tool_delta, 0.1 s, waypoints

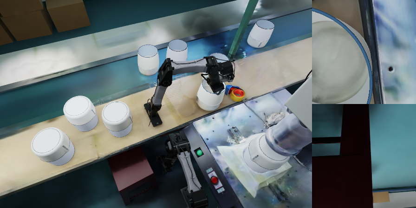R 18 1389 395, -53 76 -39, 51 -8 -85, 92. L 371 889 731, 35 94 5, 26 -5 -96, 50. Camera 1816, -1 82 58, 100 1 0

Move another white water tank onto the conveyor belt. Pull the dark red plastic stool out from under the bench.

R523497537498493503500 L513504488497506499499
